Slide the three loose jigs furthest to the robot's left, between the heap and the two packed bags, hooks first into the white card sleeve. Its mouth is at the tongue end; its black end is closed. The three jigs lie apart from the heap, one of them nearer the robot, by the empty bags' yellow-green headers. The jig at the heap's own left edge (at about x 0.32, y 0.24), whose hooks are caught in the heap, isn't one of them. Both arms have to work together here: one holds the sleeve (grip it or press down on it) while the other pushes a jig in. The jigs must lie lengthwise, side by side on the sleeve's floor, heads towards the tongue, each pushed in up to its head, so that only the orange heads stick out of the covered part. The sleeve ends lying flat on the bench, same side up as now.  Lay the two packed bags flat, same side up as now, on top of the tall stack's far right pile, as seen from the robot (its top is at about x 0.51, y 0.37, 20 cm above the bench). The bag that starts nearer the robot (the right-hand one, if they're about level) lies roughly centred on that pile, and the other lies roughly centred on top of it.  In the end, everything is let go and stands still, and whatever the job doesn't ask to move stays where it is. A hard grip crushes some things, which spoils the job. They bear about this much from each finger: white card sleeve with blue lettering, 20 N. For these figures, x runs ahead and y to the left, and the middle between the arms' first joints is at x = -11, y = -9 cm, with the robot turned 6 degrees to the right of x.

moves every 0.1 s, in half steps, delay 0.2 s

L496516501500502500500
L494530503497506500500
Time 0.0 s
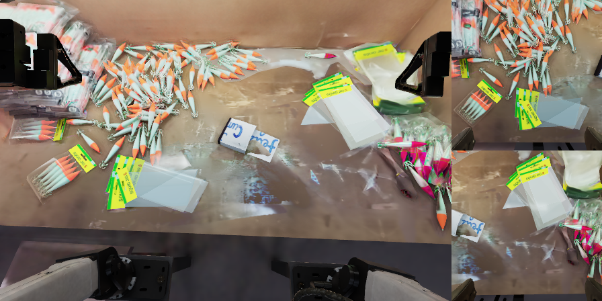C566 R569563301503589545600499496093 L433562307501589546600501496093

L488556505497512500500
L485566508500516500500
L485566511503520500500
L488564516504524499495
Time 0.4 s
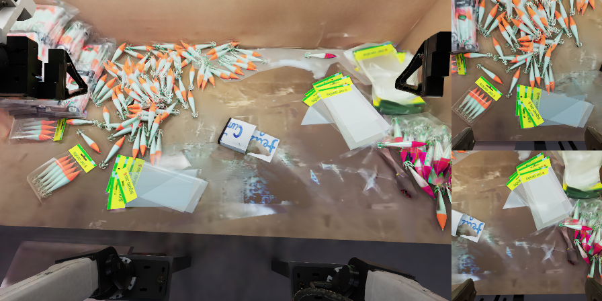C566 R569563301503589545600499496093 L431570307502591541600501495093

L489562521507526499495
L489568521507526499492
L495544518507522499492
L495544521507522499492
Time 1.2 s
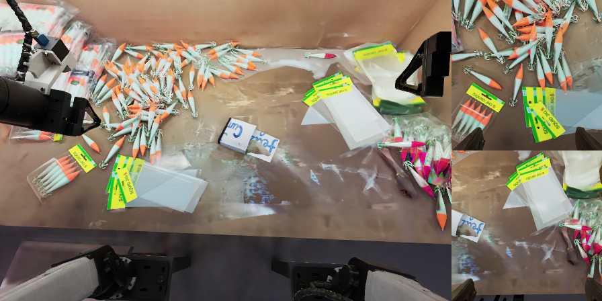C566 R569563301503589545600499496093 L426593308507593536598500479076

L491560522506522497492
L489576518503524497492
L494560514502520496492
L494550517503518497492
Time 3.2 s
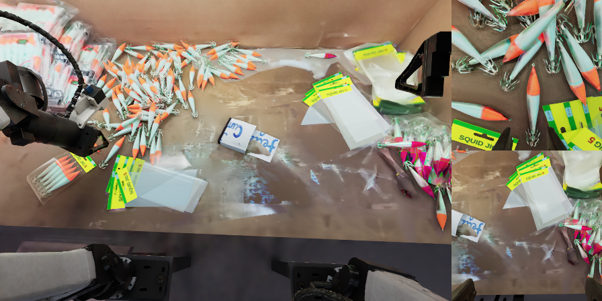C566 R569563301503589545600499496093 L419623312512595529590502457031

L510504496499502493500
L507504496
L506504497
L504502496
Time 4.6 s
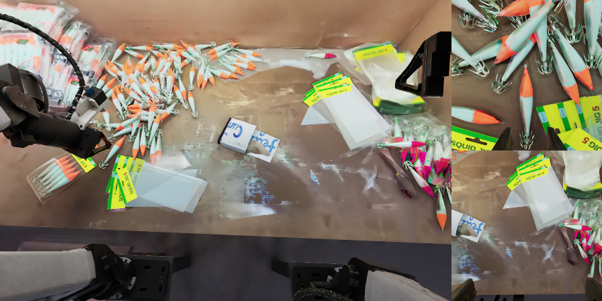C566 R569563301503589545600499496093 L421624311516595528590498456031

L499542517
L498524518506498503500
L496516522507498505500
L498516521507498505500
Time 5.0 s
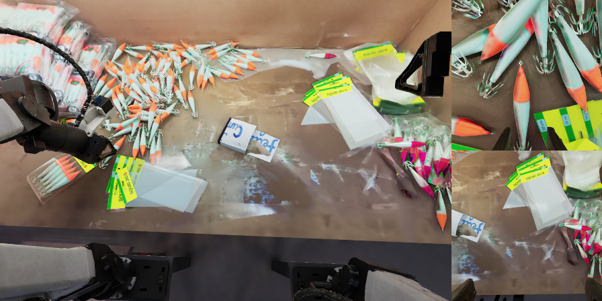C566 R569563301503589545600499496093 L421631310517595526590496456031

L501518518
L504520516
L502518517
L501514516
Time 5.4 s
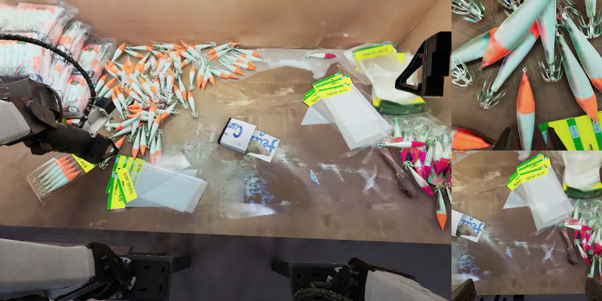C566 R569563301503589545600499496093 L421634312517595527589497455031

L499512514
L498512513
L499510511
L500508508
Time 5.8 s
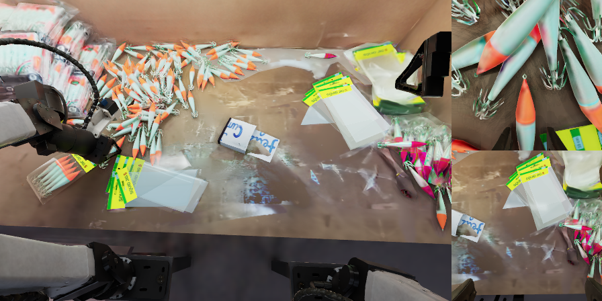C566 R569563301503589545600499496093 L421636313517595528589497455031

L500504508
L498502507
L498502507
L498502504
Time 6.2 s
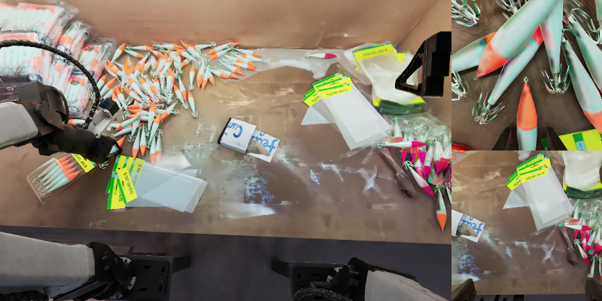C566 R569563301503589545600499496093 L422636313517594528589498455031

L497502503
hold
hold
hold
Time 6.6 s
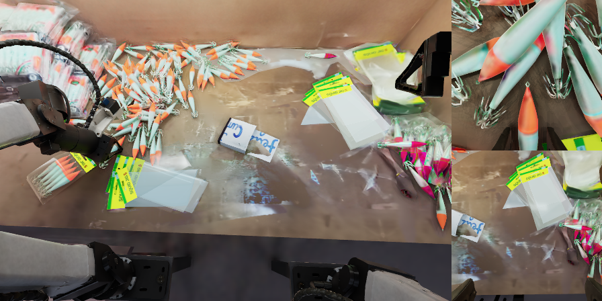C566 R569563301503589545600499496093 L422636314516594529590498456031

hold
hold
hold
L501500499500500500495
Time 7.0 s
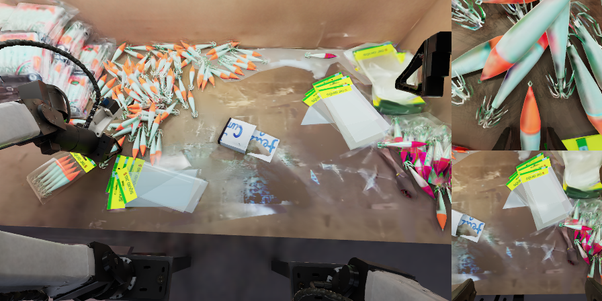C566 R569563301503589545600499496093 L421637314515595529590499457031

L500500500500500500495
L500500500500500500492
L501500501500500500492
L501500501500500500492
L500500503500500500492
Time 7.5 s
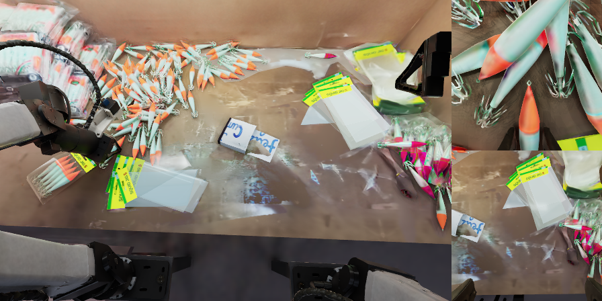C566 R569563301503589545600499496093 L421637314515595529590499457022

L499500501500500500492
L499498501500500500494
L499500501500500500494
L499498501500500500495
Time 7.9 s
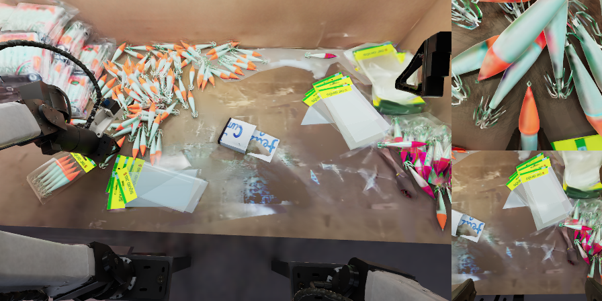C566 R569563301503589545600499496093 L422637314515595529590499456014

L499498501500500500506
hold
hold
hold
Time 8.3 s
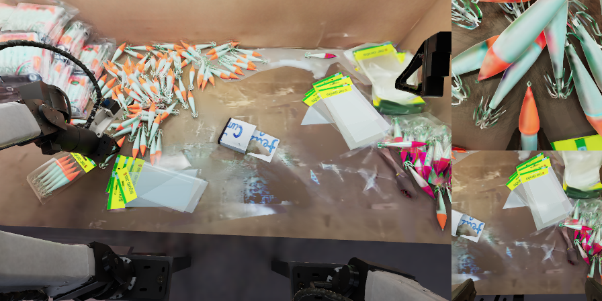C566 R569563301503589545600499496093 L422637314515595529590499456014

hold
L499496499
L497492497
L496476493
L496460490
L509436495503508500500
L520414501504516502500
L546404506506530500500
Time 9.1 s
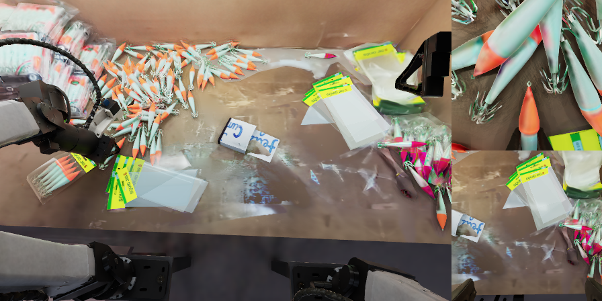C566 R569563301503589545600499496093 L422635313516595526590497457014

L572408505503542500500
L591430498500548497500
L596448496500550497500
L578464494499538496500
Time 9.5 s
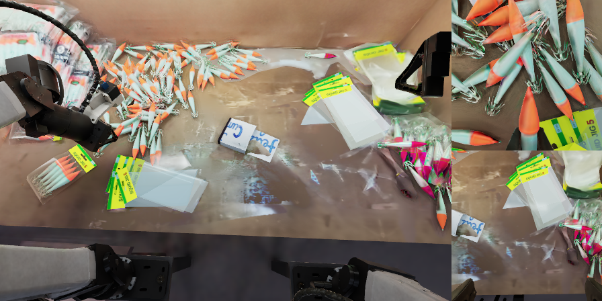C566 R569563301503589545600499496093 L427623316518595527584500445014

L579472498502538496500
L583476505503538494500
L579482506504536496500
L585488509503538494500
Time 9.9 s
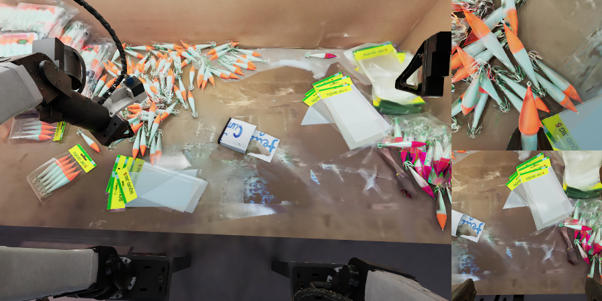C566 R569563301503589545600499496093 L440619316522595521571499429014

L586492508500538494500
L580492511500536494500
L585490509502536493500
L587490510503538494500
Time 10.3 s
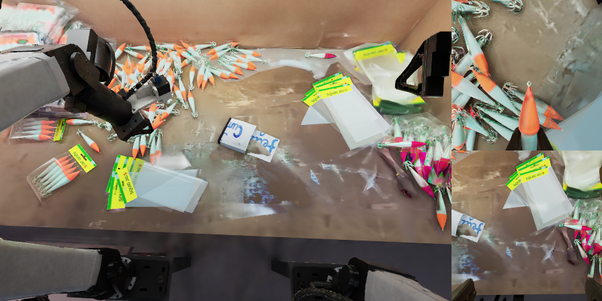C566 R569563301503589545600499496093 L452618318525595516556499417014

L580490508503536494500
L586492508500538494500
L586492508500538494500
L579492506500536494500
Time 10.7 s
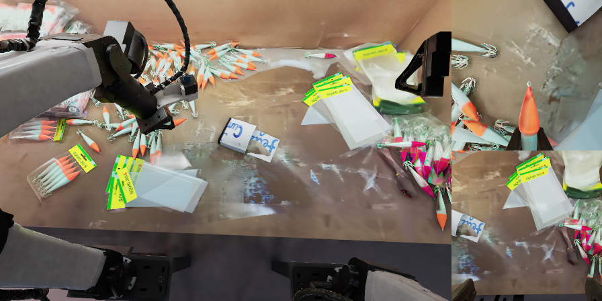C566 R569563301503589545600499496093 L465618321528595512540500408014

L585492504499538493500
L586492502499540493500
L579492504499536493500
L584492500497538494500
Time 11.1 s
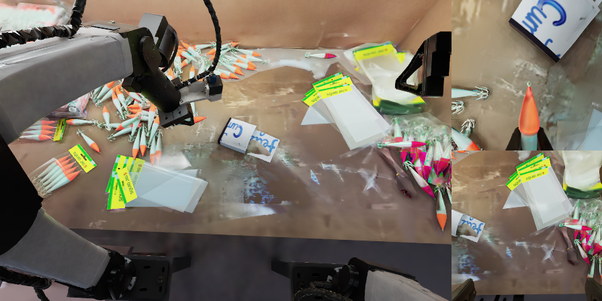C566 R569563301503589545600499496093 L477618323530595507523500403014

L585492498496540496500
L578492499497536494500
L581494497496538496500
L578496494495538494500
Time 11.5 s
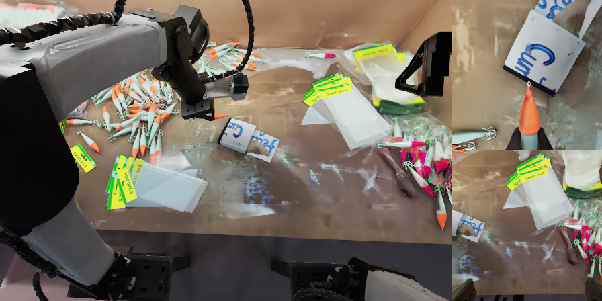C566 R569563301503589545600499496093 L490618326531595502505500400014

L575494496495536494500
L567496490493534495500
L553496487493530495500
L544494486493526495500
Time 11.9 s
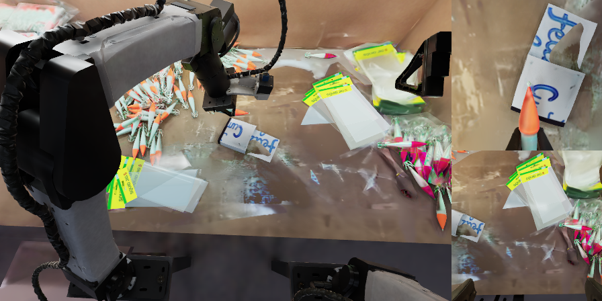C566 R569563301503589545600499496093 L502618329531595497488501401014

L537496485493522495500
L532496484493520495500
L528496486493518495500
L525496486493516495500
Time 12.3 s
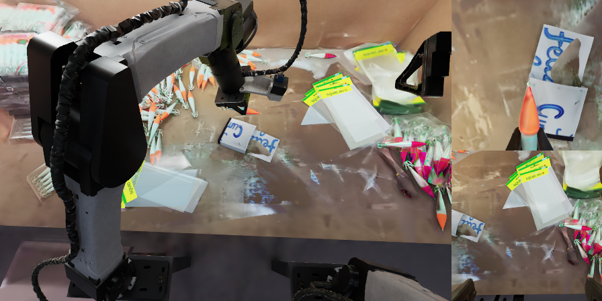C566 R569563301503589545600499496093 L509618330530595494478501403014

L525496486493514495500
L523496484494514497500
L526496484493514495500
L521496484493512495500
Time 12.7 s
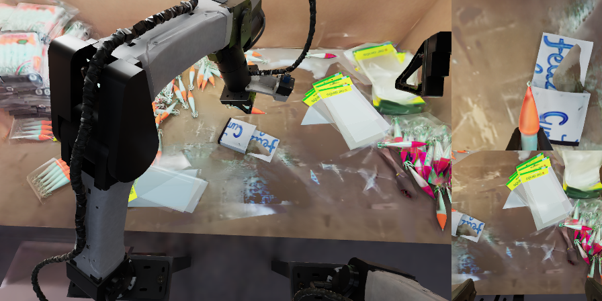C566 R569563301503589545600499496093 L512618330530595492472500404014

L513498485493508495500
L506498483492506497500
L505496485493506495500
L506496486494506497500
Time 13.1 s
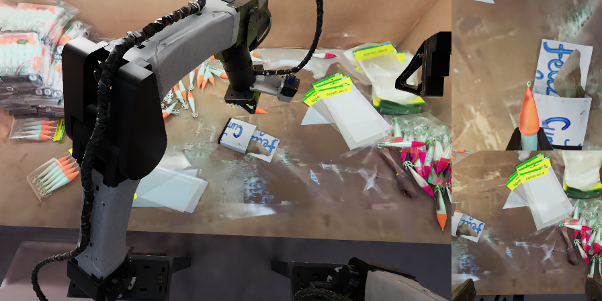C566 R569563301503589545600499496093 L514618330529595491469500405014

L506496486496506496500
L506496489496504496500
L506498492
L505498493
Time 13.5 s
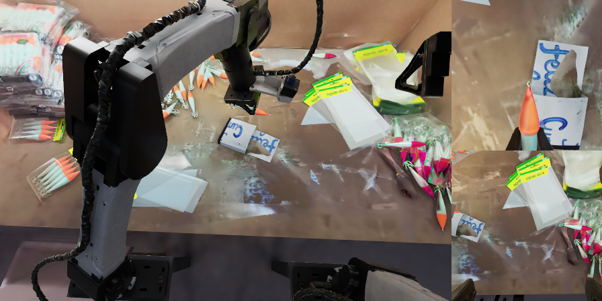C566 R569563301503589545600499496093 L514618329530595489468499405014

L502500496
hold
hold
hold
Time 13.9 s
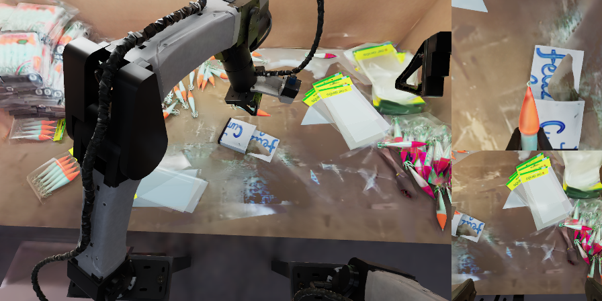C566 R569563301503589545600499496093 L515618329531594487467498406014

hold
L515506492
L530514483
L554522470
L570530464
L572530466
L571538473503494500500
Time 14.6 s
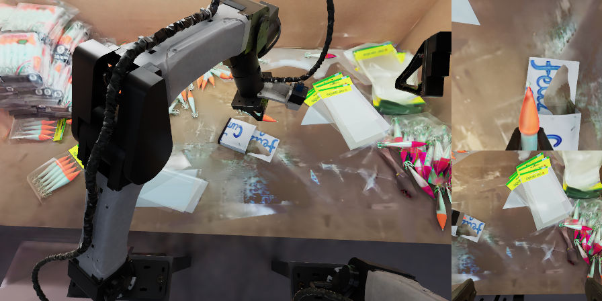C566 R569563301503589545600499496093 L520619324530594486464498407014

L565546479501492501500
L550548487500490503500
L530554497501490504500
L514554506503490503500
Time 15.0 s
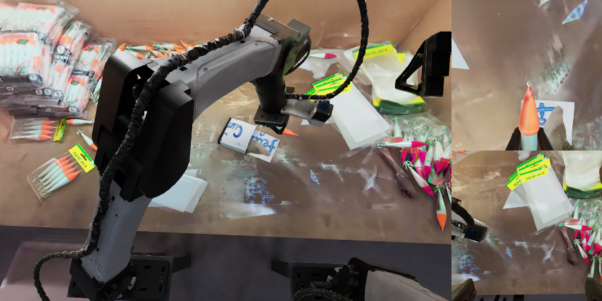C566 R569563301503589545600499496093 L532624317531594485462498407014

L504552513504490502500
L501542518504492502500
L496536520504492502500
L493530522506494500500
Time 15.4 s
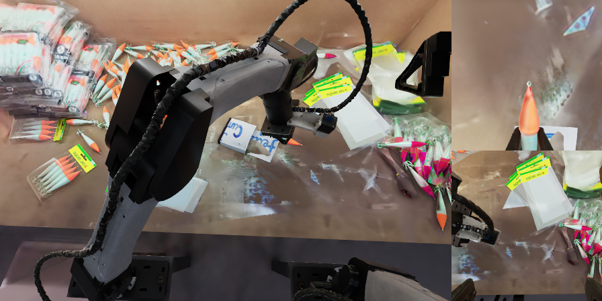C566 R569563301503589545600499496093 L535630314530594484463496407014

L489528521504494502500
L485522522504494502500
L480516526504494502500
L476516524504494502500
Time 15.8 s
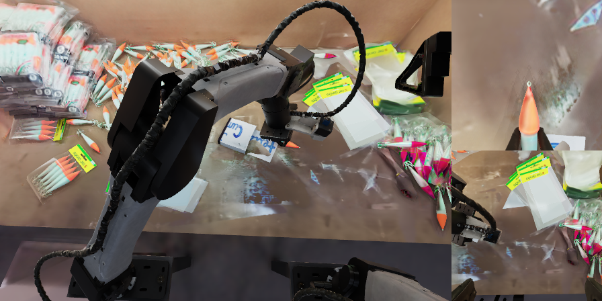C566 R569563301503589545600499496093 L534634315531594484463496407014

L481514523504494502500
L486514521504496502500
L492508518506498500500
L495506515
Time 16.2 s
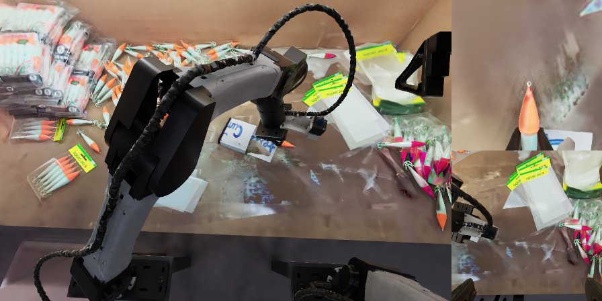C566 R569563301503589545600499496093 L532636316531594484465496406014

L494506514
L494506514
L494506514
L494506514
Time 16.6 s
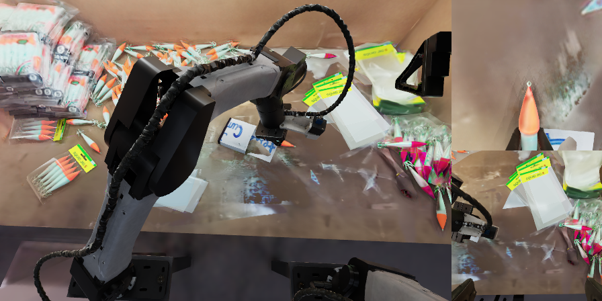C566 R569563301503589545600499496093 L532636316531594485465496406014

L492504512
L494504511
L494504508
L497502503
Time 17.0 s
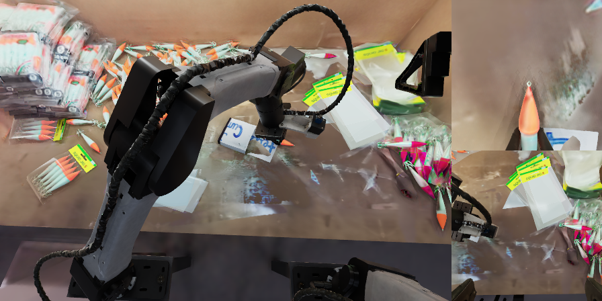C566 R569563301503589545600499496093 L532636317531594486466497406014

hold
hold
hold
L500500500501500501514
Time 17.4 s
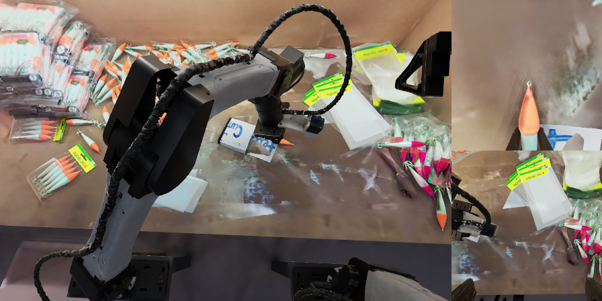C566 R569563301503589545600499496093 L531636318531594487466498406014

L500500500500500500508
hold
hold
hold
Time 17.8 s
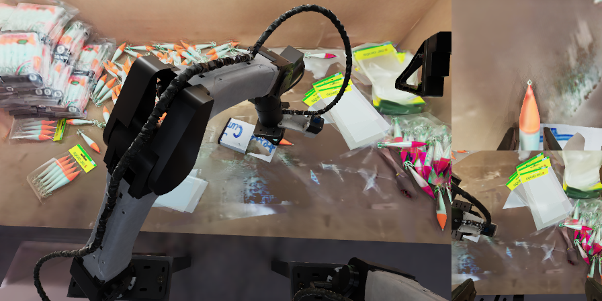C566 R569563301503589545600499496093 L531637318530594487466498406024

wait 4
L501492499
L501482499
L493462498500492500508
L486440499500486500508
L469422501501470499505
L455406504503456497500
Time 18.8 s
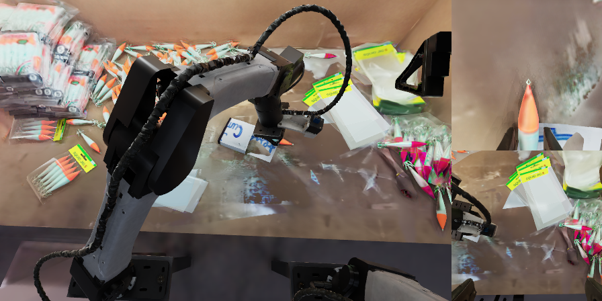C566 R569563301503589545600499496093 L531636318530595487467497406027

L442402507504446499500
L444408516507442496500
L437432514506440497500
L433450513506440497500
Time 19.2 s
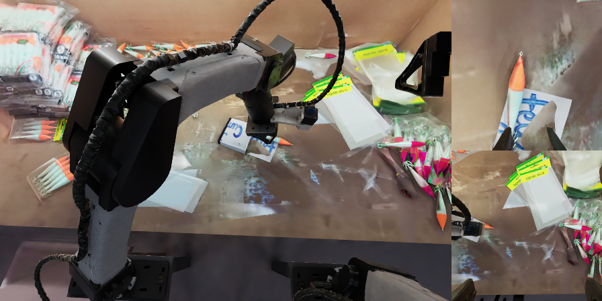C566 R569563301503589545600499496093 L523627316531595490484495401030

L427464515506438497500
L427466518509438498500
L427468521510438496500
L428466522511438498500
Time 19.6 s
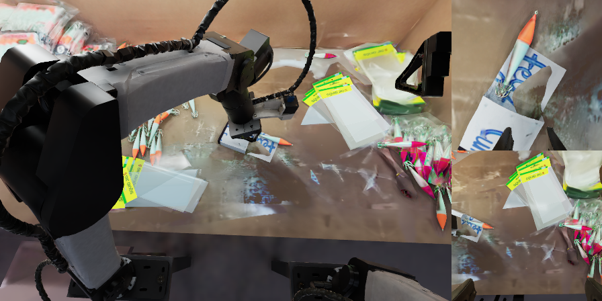C566 R569563301503589545600499496093 L511623315530595498511494401030

L427468524511438498500
L427468524513440496500
L424472521511440498500
L424472521511440498500
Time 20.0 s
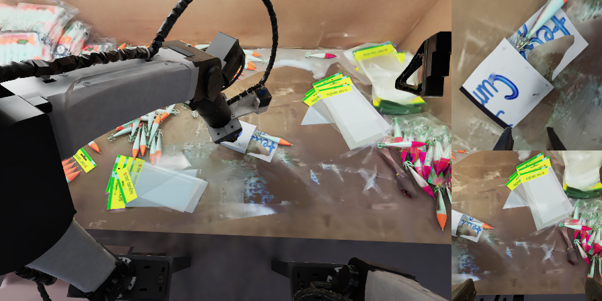C566 R569563301503589545600499496093 L499622315528596507538495408030

L423472522511440498500
L421472521511438498500
L420474519511438498500
L420474519511440498500
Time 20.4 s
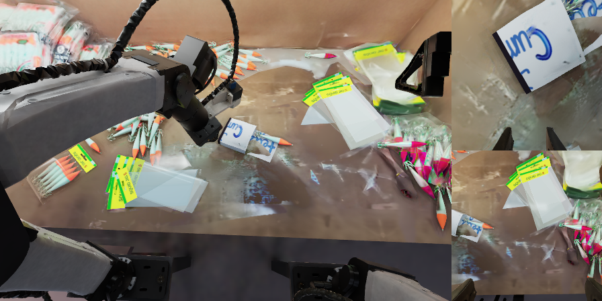C566 R569563301503589545600499496093 L486622315524596515562496422030

L419474518510440499500
L417476516511440501500
L417476516511440501500
L417478513511440501500
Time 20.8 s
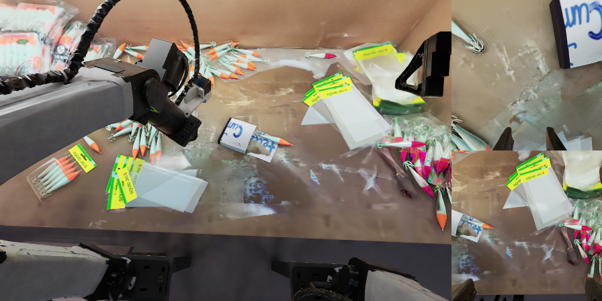C566 R569563301503589545600499496093 L473621315518596521582497442030

L416478515511440501500
L414478513510440502500
L413478512510440502500
L412478510510440502500
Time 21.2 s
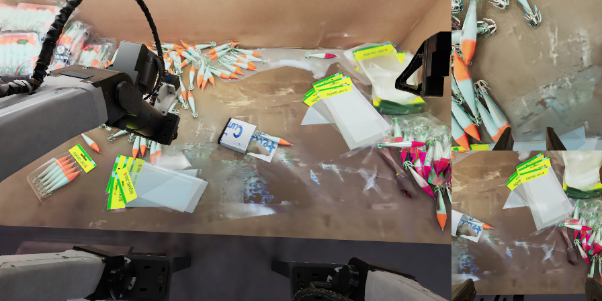C566 R569563301503589545600499496093 L461620315511596526594498467030

L412480507508440503500
L412480507508440503500
L412480505507442505500
L409482502507442505500
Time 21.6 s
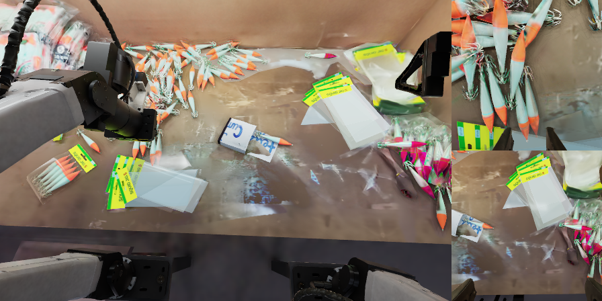C566 R569563301503589545600499496093 L448620316503596529600498495030

L409480499507442505500
L409480499508440506500
L411482500507440507500
L409484502507440507500
